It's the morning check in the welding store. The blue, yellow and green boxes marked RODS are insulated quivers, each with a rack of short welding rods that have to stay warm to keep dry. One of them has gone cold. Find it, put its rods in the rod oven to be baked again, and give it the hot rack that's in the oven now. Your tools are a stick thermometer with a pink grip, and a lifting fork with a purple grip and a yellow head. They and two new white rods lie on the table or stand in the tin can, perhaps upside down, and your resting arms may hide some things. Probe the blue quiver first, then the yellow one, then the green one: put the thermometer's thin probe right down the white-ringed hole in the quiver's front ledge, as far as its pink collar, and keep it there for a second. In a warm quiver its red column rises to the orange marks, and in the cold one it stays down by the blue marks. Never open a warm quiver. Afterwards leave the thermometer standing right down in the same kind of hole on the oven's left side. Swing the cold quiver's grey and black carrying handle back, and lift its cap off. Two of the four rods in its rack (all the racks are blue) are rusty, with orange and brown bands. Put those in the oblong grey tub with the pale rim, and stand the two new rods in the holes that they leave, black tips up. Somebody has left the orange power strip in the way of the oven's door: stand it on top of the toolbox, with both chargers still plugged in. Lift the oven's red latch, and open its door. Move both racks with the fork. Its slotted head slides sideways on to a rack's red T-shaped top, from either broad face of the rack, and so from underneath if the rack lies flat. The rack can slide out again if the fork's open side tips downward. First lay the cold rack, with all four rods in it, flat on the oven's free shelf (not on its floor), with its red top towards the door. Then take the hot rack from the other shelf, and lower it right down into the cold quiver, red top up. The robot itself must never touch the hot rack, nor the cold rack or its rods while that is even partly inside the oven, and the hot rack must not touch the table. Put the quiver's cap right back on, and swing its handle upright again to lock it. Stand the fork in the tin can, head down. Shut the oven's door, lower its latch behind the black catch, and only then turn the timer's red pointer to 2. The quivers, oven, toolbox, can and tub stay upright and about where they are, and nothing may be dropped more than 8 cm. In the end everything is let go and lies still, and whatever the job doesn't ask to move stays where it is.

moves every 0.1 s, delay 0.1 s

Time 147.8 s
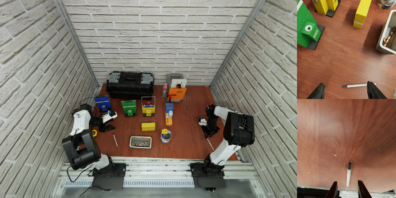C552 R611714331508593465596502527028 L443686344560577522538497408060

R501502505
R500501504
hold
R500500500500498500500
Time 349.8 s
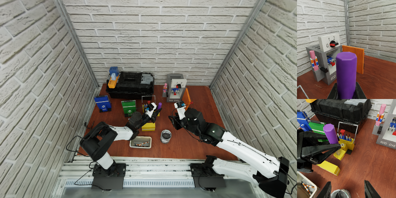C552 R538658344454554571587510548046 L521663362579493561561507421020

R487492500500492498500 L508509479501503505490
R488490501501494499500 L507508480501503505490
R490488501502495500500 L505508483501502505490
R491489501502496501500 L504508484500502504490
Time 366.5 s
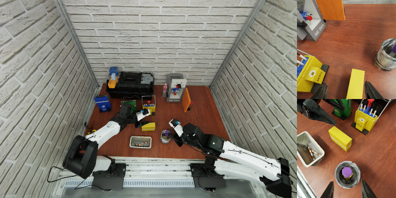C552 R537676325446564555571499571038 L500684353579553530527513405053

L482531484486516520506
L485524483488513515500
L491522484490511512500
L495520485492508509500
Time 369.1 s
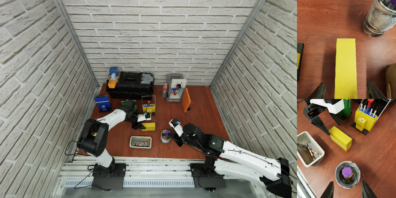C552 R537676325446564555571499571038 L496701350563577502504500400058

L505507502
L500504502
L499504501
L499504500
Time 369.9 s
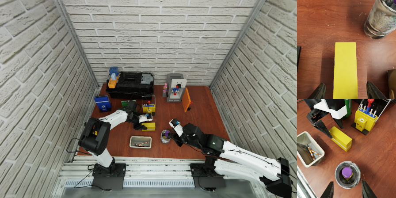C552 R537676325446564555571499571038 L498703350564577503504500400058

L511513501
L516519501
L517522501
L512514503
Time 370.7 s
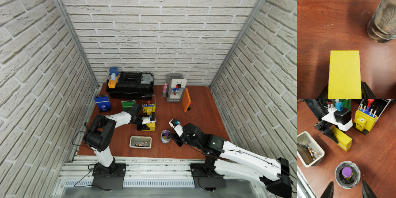C552 R537676325446564555571499571039 L503709351564577503504500400037

L501500501500500500467
L501500501500500500467
L501500501500500500467
L500480501
L500460500
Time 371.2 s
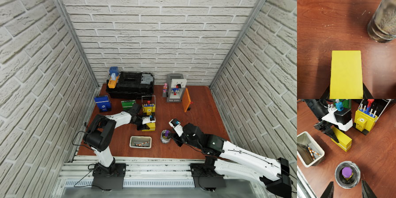C552 R537676325446564555571499571039 L503709351563577503505499400034

L500461501
L501466501
L500479498
L499488496
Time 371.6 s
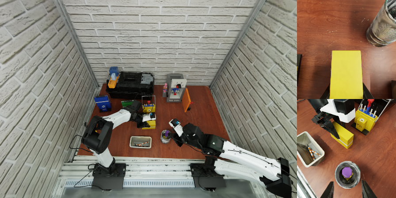C552 R537676325446564555571499571039 L503702352563577503505500400034

L500488498
L501488499
L501487501
L502488502503501498490
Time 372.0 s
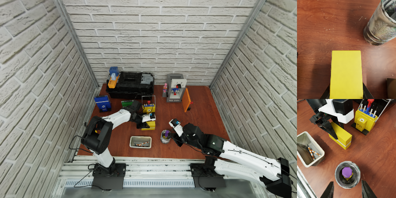C552 R537676325446564555571499571039 L503702350563578501505498400034

L502492503
L501497501
hold
hold
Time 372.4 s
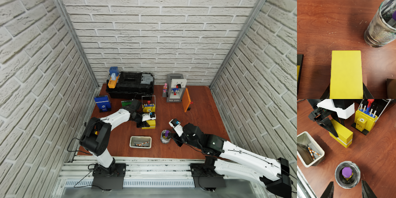C552 R537676325446564555571499571039 L503699351563577503505500400034

L501486514
L501471529
L502459542499500499490
L499462545497500500490
L496471538493500502490
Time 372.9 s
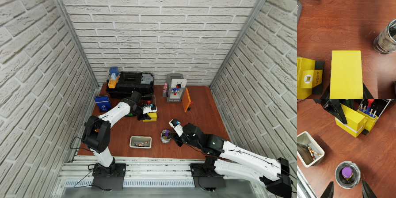C552 R537676325446564555571499571039 L505686363565575508505506400034

L496477533491501503490
L496481535490501503490
L496483538490501502490
L496495530490501502490
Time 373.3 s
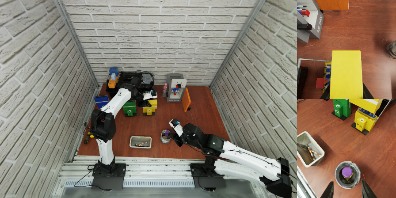C552 R537676325446564555571499571039 L506670382565575510506508401034

L495507518490501502490
L496516505489502502490
L497517503490502502490
L498515506492501501490
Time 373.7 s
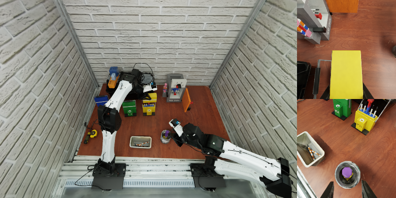C552 R537676325446564555571499571039 L505667388564576508506505400034

L498514507493501500490
L498514507494501500490
L498514507494501500490
L499515508494500500490
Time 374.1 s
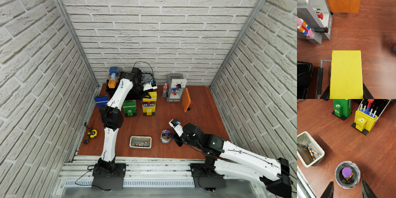C552 R537676325446564555571499571039 L505666391564577507505504400034

L499515506494500500490
L498516503494500500490
L498517500494500500490
L498517500494500500490
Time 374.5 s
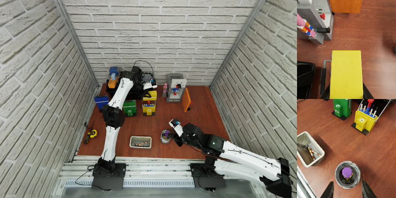C552 R537676325446564555571499571039 L505666392564577506505504400034

L499516501495500500490
L499516501495500500490
L499516501495500500490
L499514501496501500490
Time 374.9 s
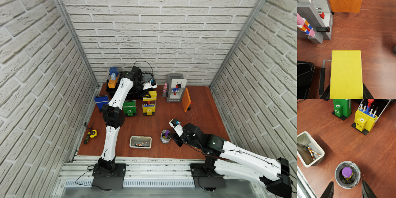C552 R537676325446564555571499571039 L505667392564577505506502400034

L500509500497501500490
L500503499
L501498499
L501494500
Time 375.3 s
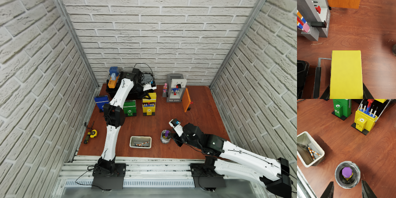C552 R537676325446564555571499571039 L504672393564577501505498400034

L501494500
L500495500
L500495500
L500496500
L500496500
L500496500
L500496501
L500501501502499500490
L499507502
L499506501
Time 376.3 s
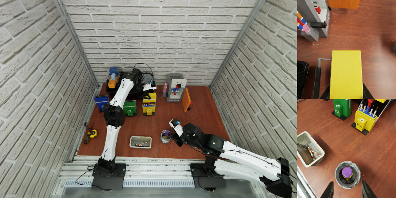C552 R537676325446564555571499571039 L504672392564577501505497400034

L499500503503499500490
L499493504504499500490
L499492502504499500490
L499492501503499500490
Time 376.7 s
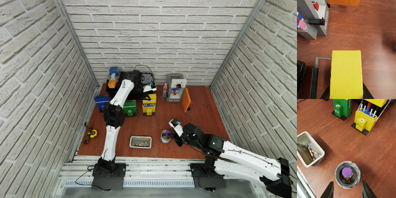C552 R537676325446564555571499571039 L505675393564577501505497400034

L498492501
L498494500
L498497500
L499511501
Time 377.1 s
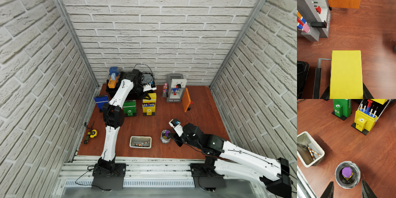C552 R537676325446564555571499571039 L505673393564576503505500400034

L499520502
L499525502
L500518504
L500511505
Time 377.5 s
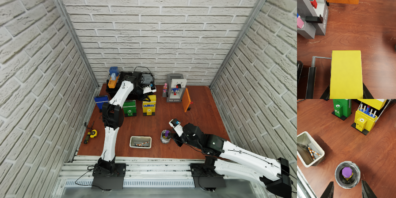C552 R537676325446564555571499571039 L504678392564577501505497400034

L500507505
L499507503
L499509503
L499510503
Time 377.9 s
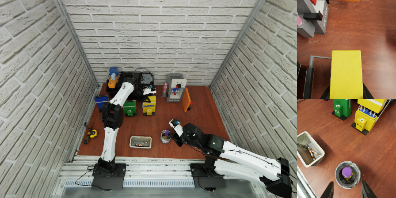C552 R537676325446564555571499571039 L504681392564577502505499400034

L499510503
L499510503
L499506502
L499503502
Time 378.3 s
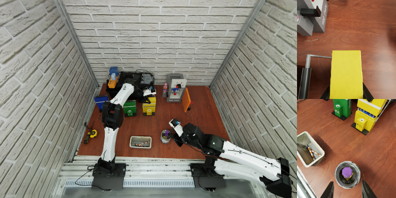C552 R537676325446564555571499571039 L505685392564577502505499400034

L499500502
L499499502
hold
hold
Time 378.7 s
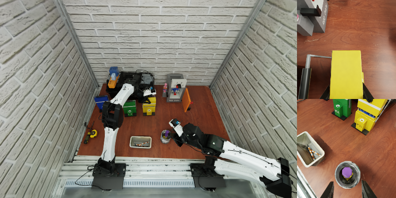C552 R537676325446564555571499571039 L505685393564577503505499400034

hold
hold
L499502501
L499505501
L499508501
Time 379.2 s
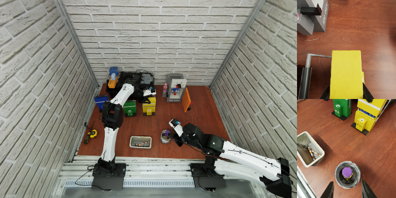C552 R537676325446564555571499571039 L504685393564577503505500400034

L499511500499499501490
L499509500
L499506500
L499504500
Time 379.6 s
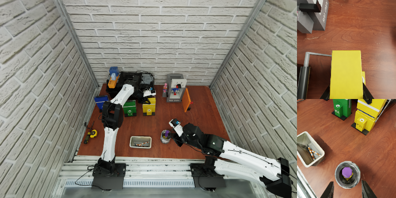C552 R537676325446564555571499571039 L504687393563577504506500400034

L500504499
L500504499
L500504499
L500503499
L500503499
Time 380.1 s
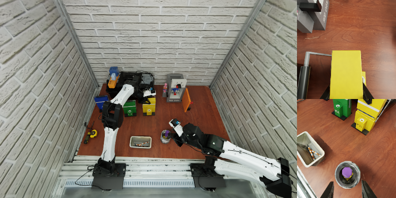C552 R537676325446564555571499571039 L504687393563577504506500400034

L500505499
L500508500
L500507500
L500506501
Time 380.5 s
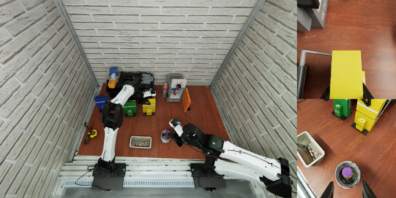C552 R537676325446564555571499571039 L504689393563578503506499400034

L500507501
L500506501
L500504500
hold
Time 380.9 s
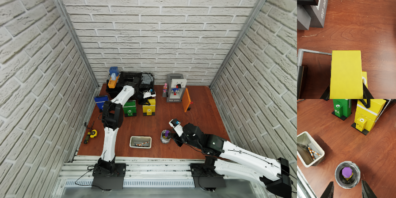C552 R537676325446564555571499571039 L504691393563578503506499400034

hold
hold
L496490499500500500518
L492480499500500500518
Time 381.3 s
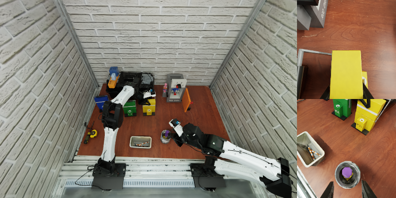C552 R537676325446564555571499571039 L504691393563577503506499400034

L489470498500500500517
L487462498
L491470496
L495482493
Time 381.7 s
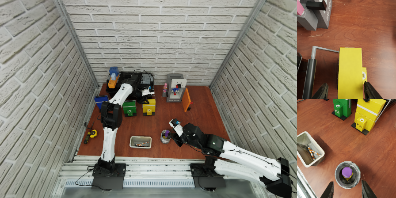C552 R537676325446564555571499571039 L501684394563577506508501400051

L498490506503502502481
L499490521509502504481
L500492522509502503490
L499508526508501505482
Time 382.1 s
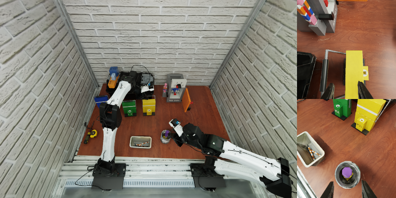C552 R537676325446564555571499571039 L500674397564576512508509401033

L497525525505501507482
L497529528505501507490
L498527527506501506484
L498523524507501505484
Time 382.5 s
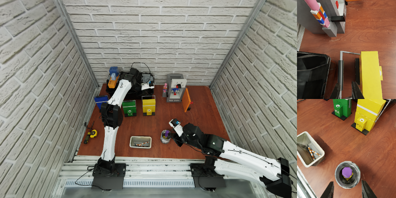C552 R537676325446564555571499571039 L500675403561577518507518402010

L498521522506500504500
L499521520505500504500
L499523519504500504500
L499525518503501504500
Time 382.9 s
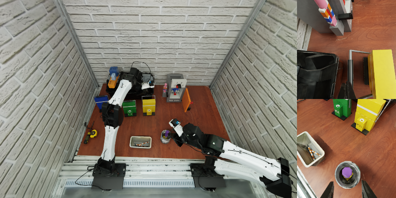C552 R537676325446564555571499571039 L500675408559577525507525404000

L499525517503501503500
L499524517503501503500
L499521514502500503500
L499522511
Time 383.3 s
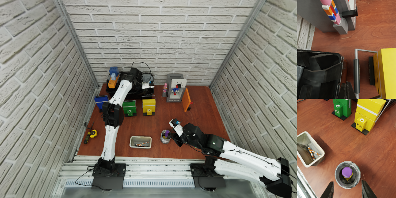C552 R537676325446564555571499571039 L500676411558577527507529405000

L499523509
L500523508
L500523507
L500519506
